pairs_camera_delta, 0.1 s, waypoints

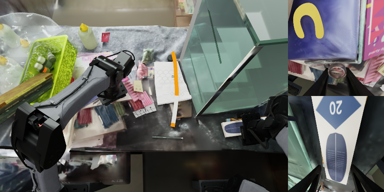R 382 126 735, -4 15 99, 13 98 -14, 72. L -131 9 751, -15 32 93, 85 -44 29, 41. Camera 762, -1 -39 -92

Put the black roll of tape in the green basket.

R: position x=+0 y=+0 z=+0 rotation rx=-0.5 ry=+0.5 rz=+0.1 grip=+1 | L: rotation rx=+0.1 ry=+0.0 rz=+0.0 grip=-41
